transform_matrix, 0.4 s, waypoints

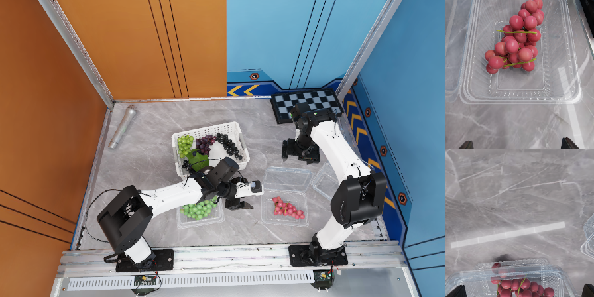R 308 -250 159, -1 0 -100, -21 -98 1, 82. L 185 -74 105, -8 -74 -67, -99 10 0, 61. Camera -107 22 976, 50 0 -86, -3 -100 -1
right matrix: 0.978 -0.207 -0.007 0.308 -0.207 -0.978 -0.004 -0.250 -0.006 0.005 -1.000 0.159; gripper: 0.082
left matrix: -0.067 -0.995 -0.080 0.185 -0.669 0.105 -0.736 -0.074 0.740 0.004 -0.673 0.105; gripper: 0.061

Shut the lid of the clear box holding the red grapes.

right matrix: 0.990 -0.143 -0.007 0.276 -0.143 -0.990 -0.005 -0.226 -0.006 0.006 -1.000 0.167
left matrix: -0.067 -0.995 -0.081 0.185 -0.670 0.104 -0.735 -0.074 0.739 0.005 -0.673 0.105; gripper: 0.060
